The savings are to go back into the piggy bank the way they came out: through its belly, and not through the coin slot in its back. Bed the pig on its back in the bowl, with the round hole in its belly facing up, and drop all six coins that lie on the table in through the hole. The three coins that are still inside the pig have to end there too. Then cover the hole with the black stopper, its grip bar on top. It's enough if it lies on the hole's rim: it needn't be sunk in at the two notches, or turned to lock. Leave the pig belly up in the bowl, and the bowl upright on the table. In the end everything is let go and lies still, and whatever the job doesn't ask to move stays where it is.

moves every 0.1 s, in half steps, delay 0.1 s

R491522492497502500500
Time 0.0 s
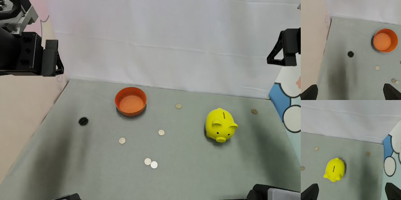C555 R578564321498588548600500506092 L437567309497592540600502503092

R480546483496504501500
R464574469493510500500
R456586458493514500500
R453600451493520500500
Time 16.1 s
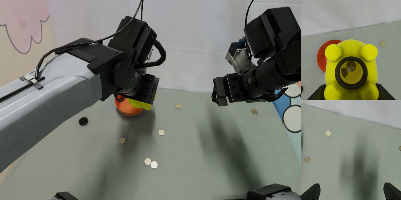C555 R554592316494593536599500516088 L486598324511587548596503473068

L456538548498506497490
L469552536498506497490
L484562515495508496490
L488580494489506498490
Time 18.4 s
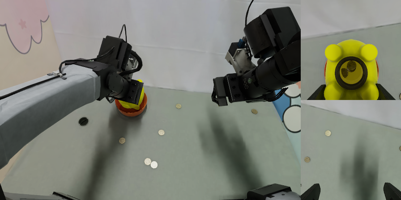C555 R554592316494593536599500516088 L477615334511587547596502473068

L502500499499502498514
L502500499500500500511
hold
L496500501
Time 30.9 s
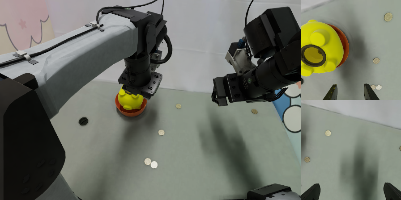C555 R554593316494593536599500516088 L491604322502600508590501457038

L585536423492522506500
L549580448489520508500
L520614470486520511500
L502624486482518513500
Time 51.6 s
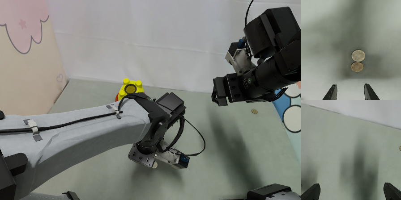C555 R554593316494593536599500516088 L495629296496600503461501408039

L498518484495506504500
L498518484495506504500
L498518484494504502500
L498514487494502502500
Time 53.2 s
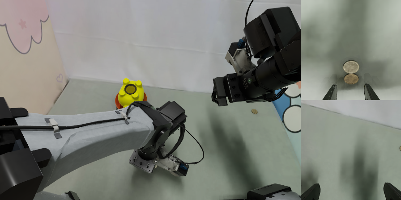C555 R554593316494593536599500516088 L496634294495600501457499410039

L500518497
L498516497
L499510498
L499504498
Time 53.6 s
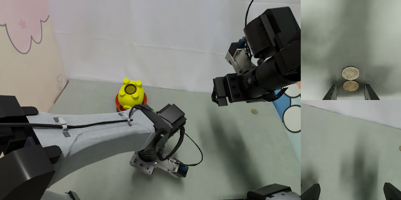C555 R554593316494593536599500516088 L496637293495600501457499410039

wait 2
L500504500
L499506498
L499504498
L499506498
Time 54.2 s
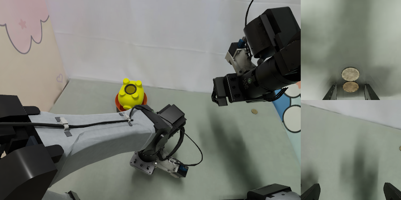C555 R554593316494593536599500516088 L496637293495600501458499409039

L499504498
L497506500
L499504498
L497504500
L497504500
L497506500
L497504500
L497504500
L499504498
L497504500
L497504500
L497506500500500500472
L497506500500500500472
L494504495500500503487
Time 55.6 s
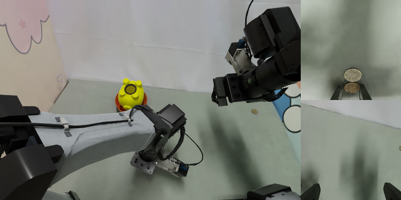C555 R554593316494593536599500516088 L497637294496600502458500409023

L494504495500500503491
L494504495500500503491
L494504495498500504491
L491482504498490501490
L488458514500482500490
L489428526502462496490
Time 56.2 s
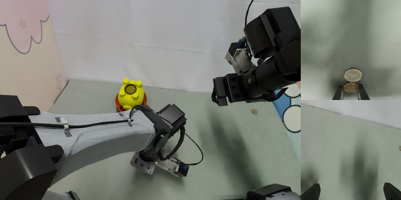C555 R554593316494593536599500516088 L496637293494600501459498409021

L501400547510446487490
L514374565519432478490
L511366564519424478490
L503366563517418480490
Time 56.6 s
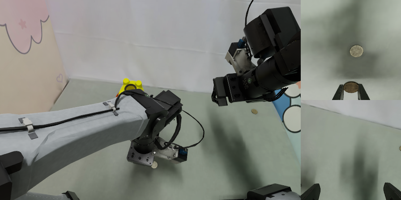C555 R554593316494593536599500516088 L492626295495600499482498402021

L499368566516416481490
L492380579516416481490
L487390590517416480490
L477412602517416482490
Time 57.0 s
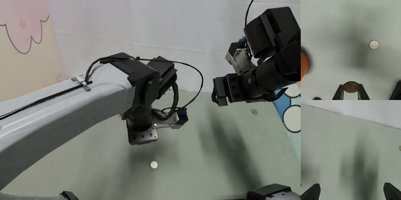C555 R554593316494593536599500516088 L489609302501600504523503403021

L471434607512416486490
L466460611508416487490
L463472613508416487490
L463480613508418487490
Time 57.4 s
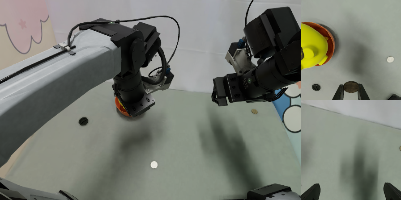C555 R554593316494593536599500516088 L484603315504599509561505421021

L466484621512418486490
L468496610512424486490
L468504600512428489490
L472510576510444493490
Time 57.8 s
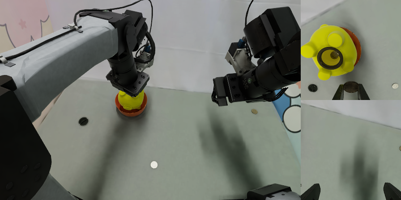C555 R554593316494593536599500516088 L480606329506599513587502450021

L476512561509458496490
L479498541509474498490
L480488527507484500490
L483484520507490502490
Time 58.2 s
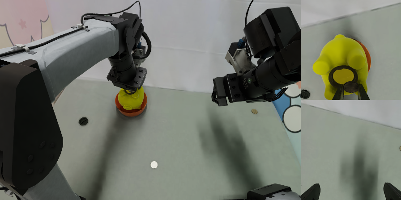C555 R554593316494593536599500516088 L480611335506599516594499467021

L484482519507492502490
L484484519507492502490
L484484519507494502490
L488484517507496502490
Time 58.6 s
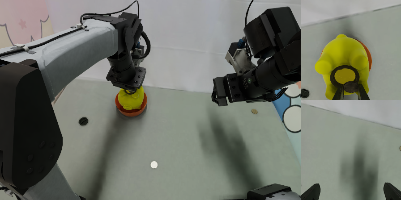C555 R554593316494593536599500516088 L479611335506599516595499469021

L492484516507498502490
L496488511
L496494505
hold
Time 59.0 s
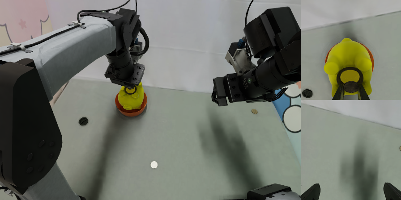C555 R554593316494593536599500516088 L478609337505598518596500471021

hold
hold
R500500500500500500460 L502498499500500500519
R500500500500500500460 L502498499500500500519
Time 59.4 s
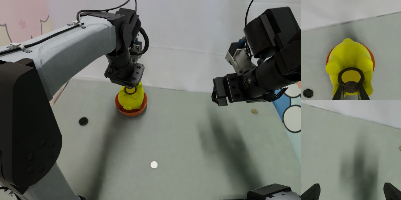C555 R554593316494593536599500516077 L478609337505598519596501471024

R500500500500500500474 L502500499500500500512
R500500500500500500492
hold
hold
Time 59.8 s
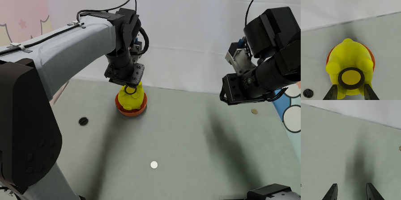C555 R554593316494593536599500516041 L478609337505598519596501471038

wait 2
R520516507499508498500 L507480482
R540530513497516500500 L515460466498504501500
R570558523497530500500 L527448427495514504500
R589580525493540500500 L544436402498526504500
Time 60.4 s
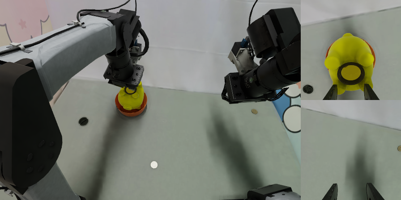C555 R557594318496593538599500510041 L478608334503599515596501471038

R603594527490546500500 L556442378498534504500
R608598526490550500500 L552468360494536505500
R609600525491552502500 L547510349486538508500
R611600524491554502500 L544536349483538510500
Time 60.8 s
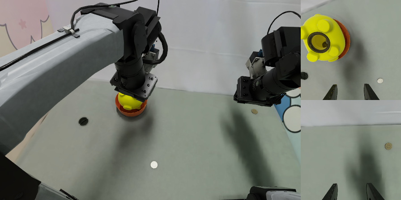C555 R573608325505593537599501485041 L487599317504599513589502454038

R606596520491552502500 L535568363482536513500
R600592517491552502500 L528590378484534512500
R588578511491546502500 L518608404486532511500
R579570508493542500500 L513612418486532511500
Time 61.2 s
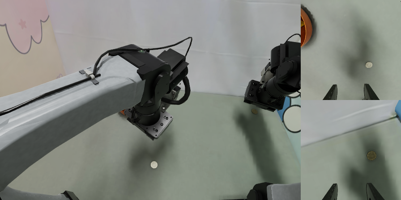C555 R589622332513594532591502459041 L495610298501600504576502435038

R562552506494532499500 L507600430487528510500
R552538506497526500500 L505594434486528511500
R535520506499516498500 L499580443486522511500
R525506506500510497500 L496566448487518510500
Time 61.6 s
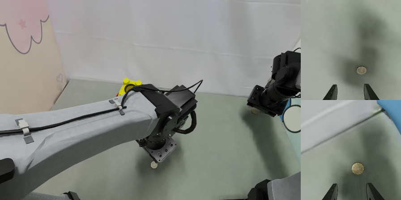C555 R597631333516595526584501446041 L498624291498600502567502426038

R516496508503506498500 L493542460490512507500
R516494508503506498500 L490526470491508504500
R516494508503506498500 L489518476491506504500
R516494508503506498500 L489518478492506503500
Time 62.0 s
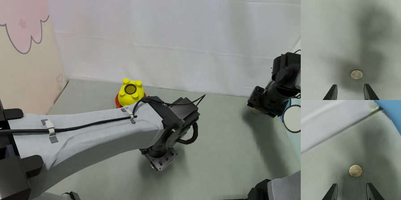C555 R597632333516595525583501444041 L498629288496600500564502423038

R513496508 L489518478492506503500
R508498504 L489518478491506504500
L493512480492504503500
L496506485494504502500
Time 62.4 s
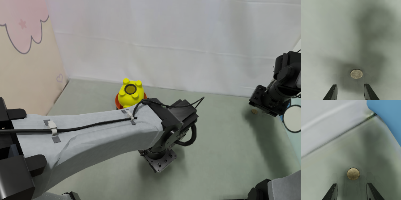C555 R599631334518595526582500443041 L498630287495600498563502423038

L497504490
L496502495
L498502497
hold
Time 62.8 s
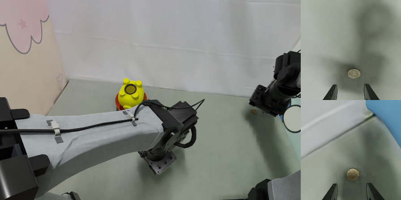C555 R599631334518595526582500443041 L498631286495600497562500422038

hold
hold
L500510497
L502518493
L501522492
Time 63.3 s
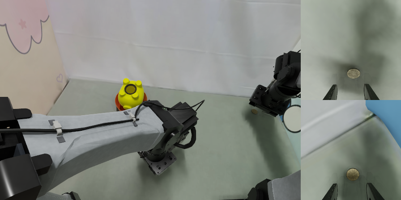C555 R599631334518595526582500442041 L497632285494600496562500421038

L505516496
L506514501
L505514504503496498500
L504516502504496499500
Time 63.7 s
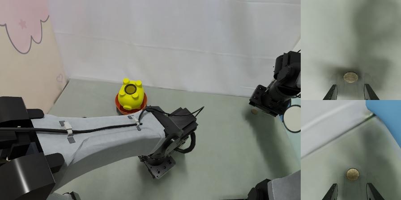C555 R599631334518595526582500442041 L497635284494600496560500420038

L504518502
L502512503503494500500
L502506506503494500500
L502502506504494499500
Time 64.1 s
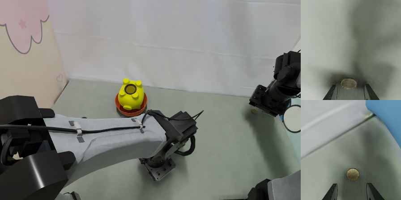C555 R599631334518595526582500442041 L497637283494600496560500420038

L502502506504494499500
L502502506504494499500
L502502506503494498500
L502502506504494499500
L502502506504494499500
L502502506504494499500
L502502506504494499500
L502502506504494499500
L502502506504496499500
L502502506504496499500
L502502506504496499500
L502502506504496499473
L502502506504496499473
L500502507503494500487
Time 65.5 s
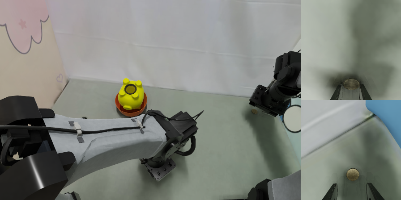C555 R599631334518595526582500442041 L498637283494600496560500420022

L499502506503496500491
L499502506502496499491
L501502504502498499491
R501504502 L495476514503494498490
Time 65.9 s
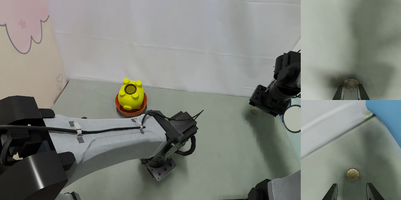C555 R599631334518595526582500442041 L498637283494600496561500421020

R504510505 L491448524503490498490
R505514504 L488404544508480494490
R507516502 L496362571519472486490
R504516502 L504334592529466478490
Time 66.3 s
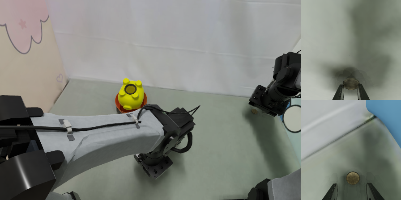C555 R600633335518595527582500442041 L494631284491599493565501424020

R503518500 L495330596527464480490
R500520497 L480350613527462482490
R499522496 L468370627525460484490
R497524492 L453404641523462488490
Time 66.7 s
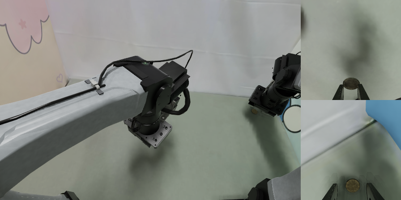C555 R601635337519594528581501442041 L492609297500600502579502439020

R496528488 L445438649520464490490
R494524485494496502500 L441474647515468494490
R493522480494496502500 L443488643517472492490
R492520479494498502500 L454498628517478492490
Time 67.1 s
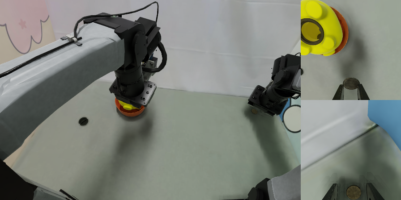C555 R602636338519594529581501442041 L484603318503599510592502460020

R492520479492498503500 L459506609515480494490
R490520477492498503500 L472512579512488496490
R490520477492498503500 L480514560510492497490
R490518480494498502500 L489498538509498496490
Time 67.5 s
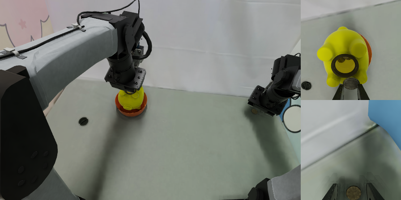C555 R602637338519594528581501442041 L479609332503599516596502471020

R494510489 L491490522506500498490
R496504495 L492486513
R496504495 L494486512
R496504495 L494488512
R496504495 L494486512
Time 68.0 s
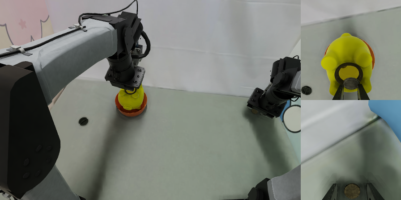C555 R601638336519594527582500442041 L478610334503598517596502471020

R496504495 L495488514
R498504494 L498488511
R498504494 L502488509
R498504494 L502492506
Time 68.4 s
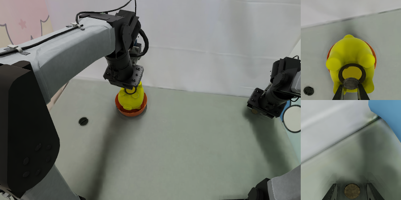C555 R601638336519594528582500442041 L477609335504598518596502471020

R498504494 L502496503
R498504494
R499504496
R498504497
R498504497
R498504497
R499502498
R498504497
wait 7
R499502498498500501471 L500500500500500500532
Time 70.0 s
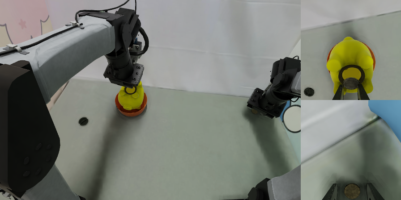C555 R601638336519594528582501442041 L478608336504598519596502471020

R499502498498500501471 L500500500500500500532
R500502500498500501487 L500500500500500500518
R500502500498500501492
R501502502500500500492
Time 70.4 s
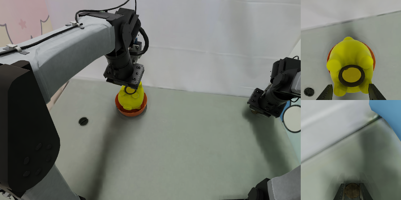C555 R601638336519594528582501443021 L478608336504598519596502471051

R501502502500500500492
R488478501497496500490 L481480492500498500500
R474454502497490500490 L461460485500494500500
R443424508502478499490 L419450469500484500500
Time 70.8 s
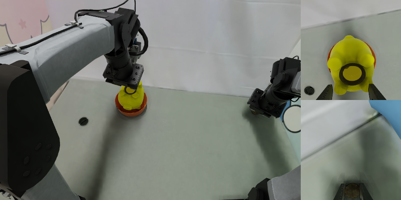C555 R600638335518595525582500443021 L476608335504598517596501472051

R415396527510464497490 L391442459503478498500
R393378548522454496490 L369448446506474498500
R383370564530452497490 L361472432502472499500
R371374565532450499490 L368524424496474501500
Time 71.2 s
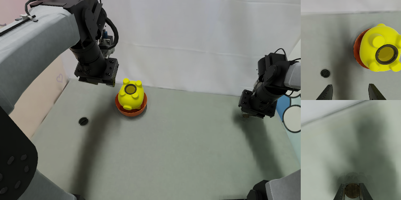C555 R585631329512598517592496460021 L458601330502598518599501488051

R363382558528450501490 L377560427493474500500
R360386553528452504490 L418598444493476500500
R356386551528452504490 L451620459493476500500
R352384549528452507490 L480620467492480499500
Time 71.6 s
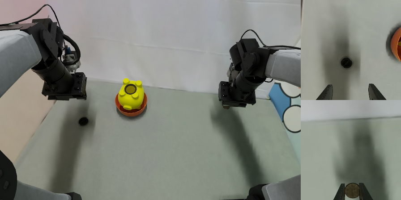C555 R564621331506598520599496489021 L439611321498599515600501506051

R351384548526452508490 L489612468492478499500
R348394544524452509490 L491596472490480500500
R345406540520452510490 L496582471490482500500
R341416535517452510490 L496552475491488502500
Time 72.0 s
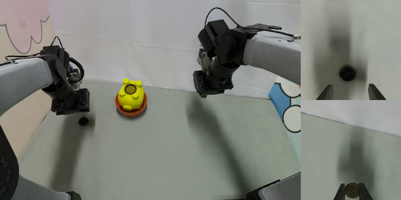C555 R541610334498597524599497517021 L438627319498599514599499515051

R337422533517452512490 L498532477491492502500
R334432530517450512490 L496518481494494502500
R332440527515450514490 L496516481495496504500
R336448526515452514490 L497516482495496504500
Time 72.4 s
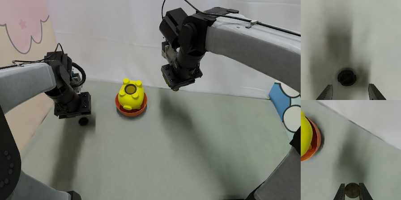C555 R517605336491597522590498543021 L438630319499599513598499518051

R342454524514452515490 L496516481495496504500
R362458519514458515490 L496512485
R376462518514464515490 L498506491
R401464515512474513490 L498502497
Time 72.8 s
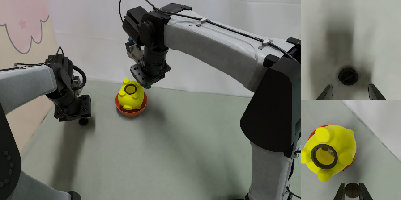C555 R496607338485597519577499563021 L438632317497599511598500519051

R418466514514482515490
R445462514514490515490
R462454513512496516490
R469448516512498516490
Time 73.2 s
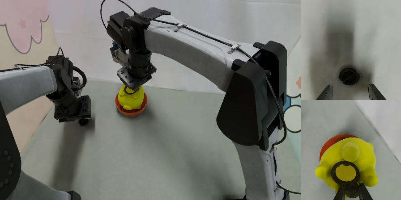C555 R488609338484597517571499570021 L438632316497599510598501519051

R469446516514498515490
R471450514514498515490
R472452513511498514490
R477460510510498513490
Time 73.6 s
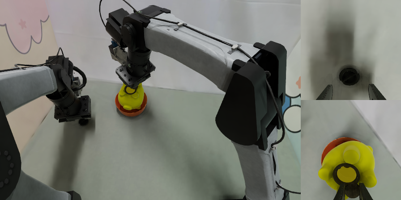C555 R487607339482597519571500570021 L438632316497599510598501519051

R483468508507498510490
R493482500504500505490
R496484501
R497488500
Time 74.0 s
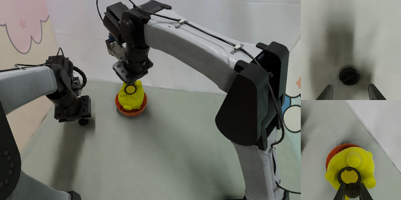C555 R485605340479595521571500571021 L438632316497599510598501519051

R500488500
R500492500
R500492500
R500492500
R500492500
R500492500
R500494500
R502494499
R502494499
R502496499
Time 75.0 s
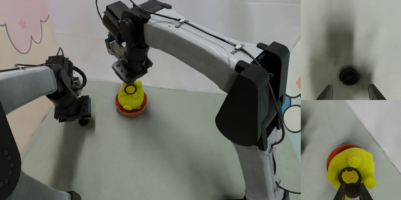C555 R484604340478595522571500571021 L437632316497599510598501519051

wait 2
R500504500
R500504500
R500504500
R500504500
R501504502
R500504500
R500504500
R500512500 L498510501
R499518498 L497516502
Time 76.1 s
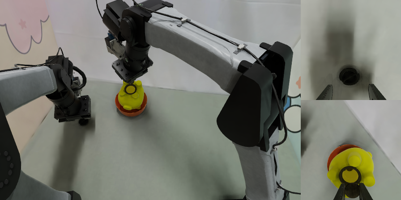C555 R484603340477595522571500570021 L437632316497599511598501519051

R498522497 L498522501
R504526492 L499522498
R504524492 L500526497
R504526492 L501530494493502498500
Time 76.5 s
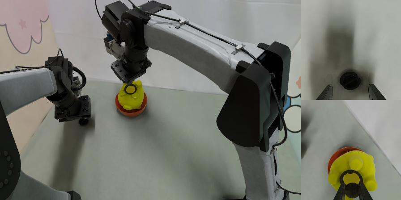C555 R483604340476594523571500571021 L437633318496599514598501520051

R504524492 L501534494493502498500
R504522492 L501538492490502497500
R505518494 L503532490490502497500
R508514494 L504526492490502497500
